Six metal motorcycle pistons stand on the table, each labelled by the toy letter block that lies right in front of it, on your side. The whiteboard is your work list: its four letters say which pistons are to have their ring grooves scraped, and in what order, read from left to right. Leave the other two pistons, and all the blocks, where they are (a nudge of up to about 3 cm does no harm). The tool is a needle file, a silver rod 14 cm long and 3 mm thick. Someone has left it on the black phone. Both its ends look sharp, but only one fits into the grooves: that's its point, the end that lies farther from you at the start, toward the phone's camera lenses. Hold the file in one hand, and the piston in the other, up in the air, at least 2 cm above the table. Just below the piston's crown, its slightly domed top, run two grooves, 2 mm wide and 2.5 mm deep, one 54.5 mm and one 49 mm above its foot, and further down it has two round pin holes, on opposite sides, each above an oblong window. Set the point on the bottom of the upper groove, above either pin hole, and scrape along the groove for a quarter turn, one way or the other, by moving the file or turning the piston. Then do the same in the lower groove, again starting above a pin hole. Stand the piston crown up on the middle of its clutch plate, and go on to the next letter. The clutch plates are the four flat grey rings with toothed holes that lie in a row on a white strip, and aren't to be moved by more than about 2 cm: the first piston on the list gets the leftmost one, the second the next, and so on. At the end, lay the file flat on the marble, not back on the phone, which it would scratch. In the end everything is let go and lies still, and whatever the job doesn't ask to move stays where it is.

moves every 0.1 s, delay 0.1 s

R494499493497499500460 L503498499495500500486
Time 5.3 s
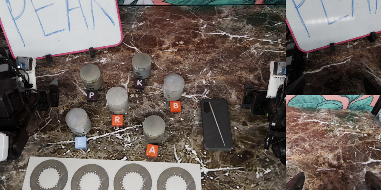C562 R580666348510540591599489494092 L427663354502543590600507494092

R488498486495498500460 L506495497490501501486
R472496466488495501464 L513486495478501502492
R459494449483492501484 L520475494469502503500
R451498433476491502492 L525474487457503503500
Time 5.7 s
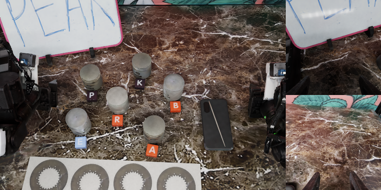C562 R572661341503544590599490501037 L431658355504555584599507491078

R451507424470491501500 L524487473446503504500
R459518424467493500500 L523501459436503504500
R467518429468494499500 L524509450430504505500
R482516446474498498500 L522508447433504504500
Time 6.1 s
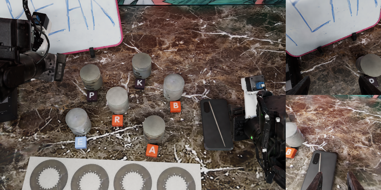C562 R552658320488561578598495519037 L441648356506583556598505483078

R492512459480501497500 L520501445438504503500
R501507476488503497500 L513499447450503502500
R504502487493503498500 L506500449461501502500
R505498494497503499500 L500501455473500502500
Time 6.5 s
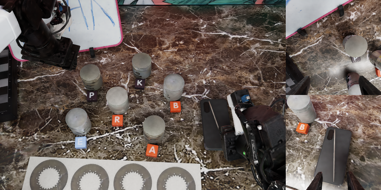C562 R549663310488574566598496521037 L447648349505599514597498477078

R503494498 L499500468483499501500
R502493500 L499499478489499501500
R501492501 L500499486493499501500
R501493501 L501498490495499500500
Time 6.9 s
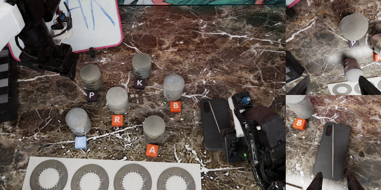C562 R550662310489575566598496520037 L446648343504600503597497477078

R500496500 L501498492496499500500
L501498494497500500500
L501500496
L500501498
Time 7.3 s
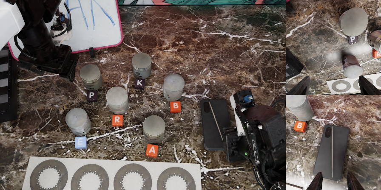C562 R550661310490574566598496519037 L447647341504600500597496478078

hold
hold
hold
hold
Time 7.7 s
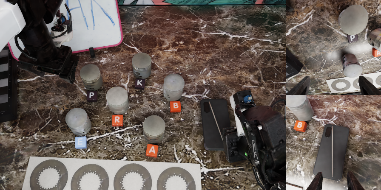C562 R550661310490574566598496519037 L447647341504600499597496478078

hold
R498504508500500500487 L504501505501504500500
R496509515500500500487 L508503509501508500500
R491520529501501500494 L520509519502520500500
R488528539 L530514527503530500500
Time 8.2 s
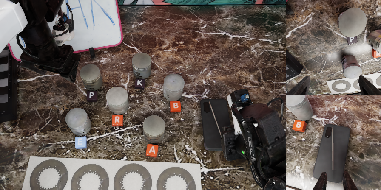C562 R549665312491576564598495519025 L449648343504600499596496473078

R490529535503501502500 L538518535504540500500
R492525527505500503500 L542519540505546500500
R494516517507499504500 L537516538505544500500
R497518509505499503500 L532514532505540500500
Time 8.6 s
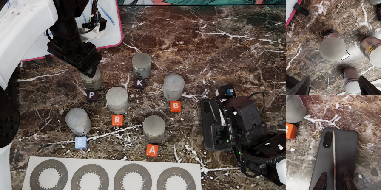C562 R546674320492576565598495518025 L462655354505600501578497437078

R501517503502499502500 L521509521503531501500
R502514501 L513506512502523501500
R502510500 L505503504500515501500
R503509498 L501502500500509501500
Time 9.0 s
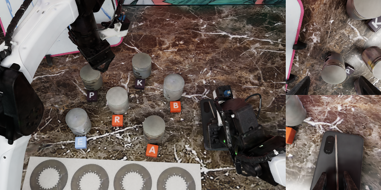C562 R545676322490573567598496518025 L468657360506600503560499420078

R504510496 L500501499500505501500
R505510494 L500501500500504501500
R505511494 L500501500500503501500
R505511494
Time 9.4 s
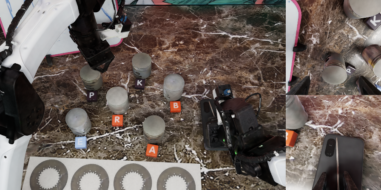C562 R545677322490573568598497518025 L468657360506600503558499418078

R504509495
R503508495
R503508494
R504508494497500499500
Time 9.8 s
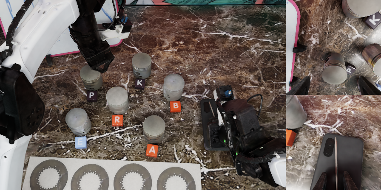C562 R545677323489572569598497518025 L468657360505600503556499417078

R504507494497500498500
R504507494497500498500
R504507494496500498500
R503507494497501498500
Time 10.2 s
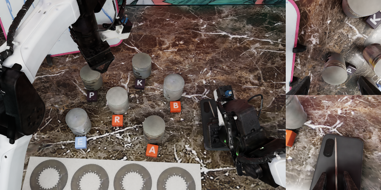C562 R545677323489571569598497519025 L468657360505600503556500417078

R503506495497501499500
R503506495497501499500
R502506495497500499500
R502506495497500499500
R502506495497500499500
R502506495497500499500
R503506495497500499500
R503506495497500499500
R503506495497500499500
R503506495497500499500
R503506495497500499475 L495503496498499500500
R503506495497500498475 L490505493497499501500
R502506494497500498492 L482515488494499501500
R503505494497501498500 L477523484493498502500
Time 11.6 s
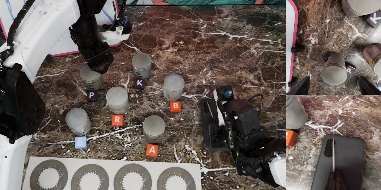C562 R545677323488571569598498519002 L467660358503600499556497417078

R503505494497501498500 L480522490497498501500
R503505494497501498500 L487515499
R503497494497500498499 L495502506506500497500
R503488494497500498499 L499495508508500497500
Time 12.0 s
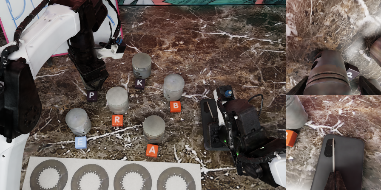C562 R545677323488572569598498519002 L462673353500599490558492419078

R498470498499492497499 L498489508507500497500
R492452504501484496499 L497487505506500497500
R481444515508470496499 L497486504505500498500
R470438527517458497499 L496486502504500498500
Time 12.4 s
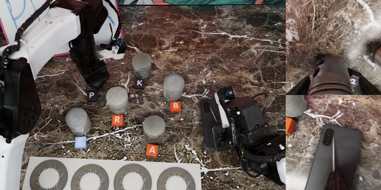C562 R547673318488579560595493529002 L462674355501600493557493418078

R462444532524450498499 L496485501504500498500
R458447533530445498499 L496485501503500498500
R454448536536444499499 L496487501503500498500
R453445540542444501499 L498492501
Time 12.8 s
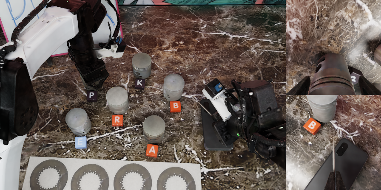C562 R542669321464576554572486568002 L462670355502600496557495418078

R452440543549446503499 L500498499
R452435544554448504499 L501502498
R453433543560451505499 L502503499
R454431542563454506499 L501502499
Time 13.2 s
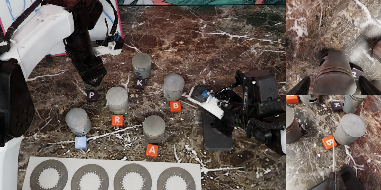C562 R533666328438562549534465587002 L461669355503600496557495418078

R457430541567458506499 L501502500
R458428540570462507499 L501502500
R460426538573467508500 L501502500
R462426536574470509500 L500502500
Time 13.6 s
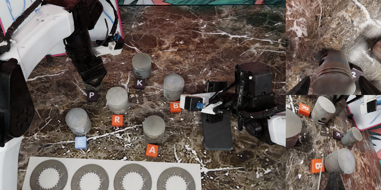C562 R524663337419539544506430571000 L461669355503600496557495418078

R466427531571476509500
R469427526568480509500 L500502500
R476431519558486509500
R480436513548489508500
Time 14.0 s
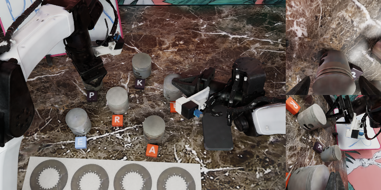C562 R517657347410515541499406534000 L461669355503600496557495418078

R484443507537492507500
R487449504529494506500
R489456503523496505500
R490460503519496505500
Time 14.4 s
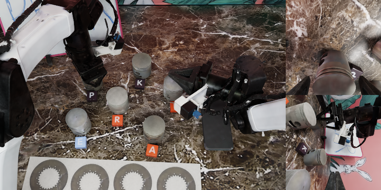C562 R516651348408507539500402518000 L461669355503600496557495418078

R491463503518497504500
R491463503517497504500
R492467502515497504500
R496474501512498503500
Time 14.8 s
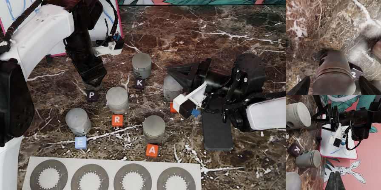C562 R513647349407503537501401510000 L461669355503600496557495418078

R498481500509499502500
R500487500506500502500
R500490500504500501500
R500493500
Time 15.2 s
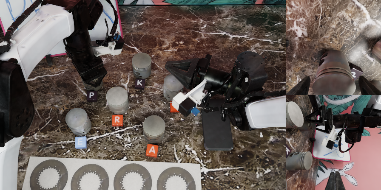C562 R513643350407499536503400503000 L461669355503600496557495418078

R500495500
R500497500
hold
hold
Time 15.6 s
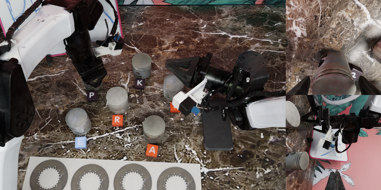C562 R513641350407498536503400502000 L461670355503600496557495418078

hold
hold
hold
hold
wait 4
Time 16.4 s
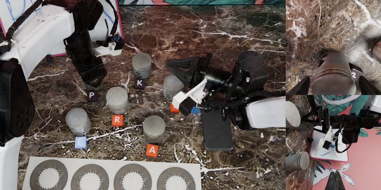C562 R513642350407498536503400502000 L461670355503600496557495418078

hold
R503502499495500499537
R506503498491500499537
R513507494479500497523
R520512491467500495500
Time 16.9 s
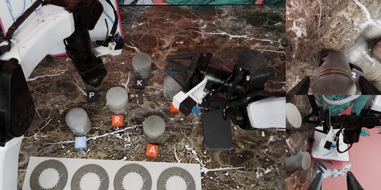C562 R513642349407501536502400508036 L461670355503600496557495418078

R527519487455502492500
R532525486447504491500
R533532482442507489500
R533539477439509489500
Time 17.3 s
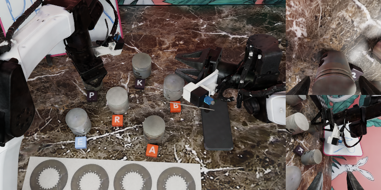C562 R521641346409521536496410543036 L461670355503600496557495418078

R533542472438512488500
R535541470438514487500
R536537469440518485500
R536534469441521485500
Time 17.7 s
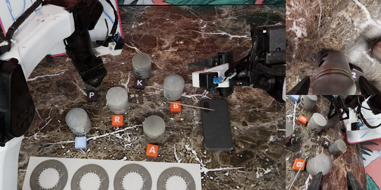C562 R530647340417548529496443582036 L461670355503600496557495418078

R533536470446521485500
R531536471451521486500
R525532475461517489500
R520525480469514491500
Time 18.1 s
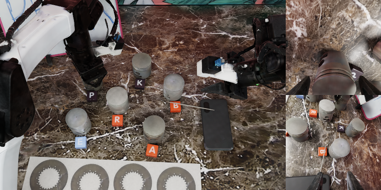C562 R538652333429568520507479598036 L461670355503600496557495418078

R513519486479509495500
R509515491485506497500
R507513493489504499500
R506512495491503500500
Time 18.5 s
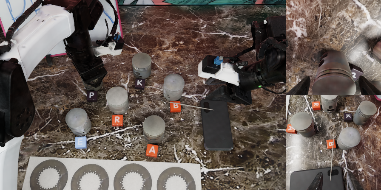C562 R540654330433573515512490599036 L461670355503600496557495418078

R505511497492503500500
R505511498492503500500
R504509498494503500500
R502504498496501501500
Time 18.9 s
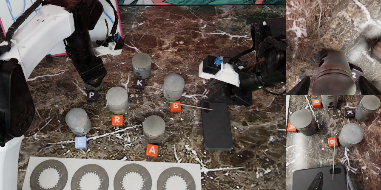C562 R541656329434574513514496599036 L461670355503600496557495418078

hold
hold
hold
hold
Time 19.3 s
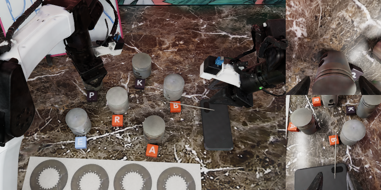C562 R542656329434574512515497599036 L461670355503600496557495418078

hold
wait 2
R492505501501501501488
R486512503501502501488
R475527506501504501493
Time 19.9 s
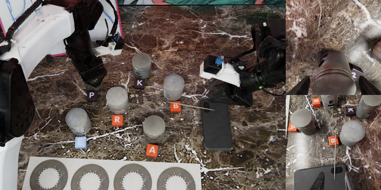C562 R541657330433573514516496599025 L461670355503600496557495418078

R465541506500505501500
R470545506500504501500
R481541509501505500500
R493530512504505499500
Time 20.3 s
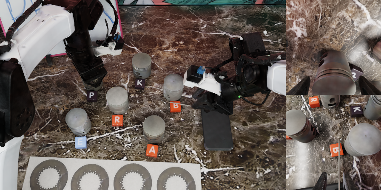C562 R531669329432572511517501599025 L461670355503600496557495418078

R497524510504503499500
R499518506504502499500
R500515503503501498500
R500510500
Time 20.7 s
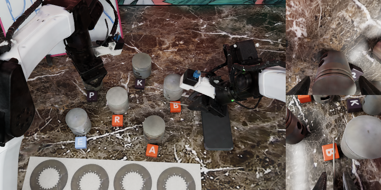C562 R531675332432571515520499598025 L461670355503600496557495418078

R500507500
R500507499
R501508498
R501508497
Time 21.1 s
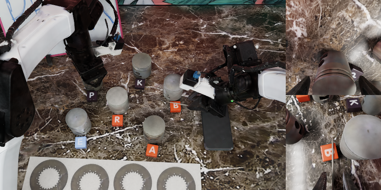C562 R531675332432571516520497598025 L461670355503600496557495418078

R500507497
R499504498
hold
hold
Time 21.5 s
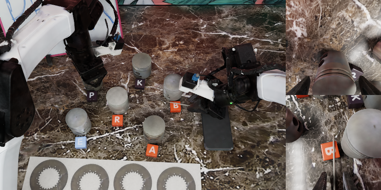C562 R531676332433573516520497598025 L461670355503600496557495418078

hold
hold
R500502500
R500504500
R500504500
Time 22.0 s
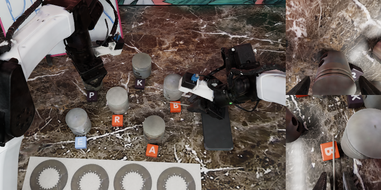C562 R531677332433573516520497598025 L461670355503600496557495418078

R500503499
hold
hold
hold
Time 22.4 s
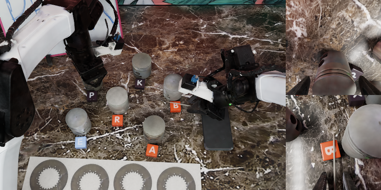C562 R531678331433573516520497598025 L461670355503600496557495418078

hold
R500499500500500501475
R500499500500500501475
R500499500500500500492
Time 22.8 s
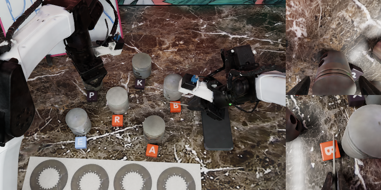C562 R531678331433573516520497598002 L461670355503600496557495418078

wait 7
R500490501
R500482501
R500459501
R499437503
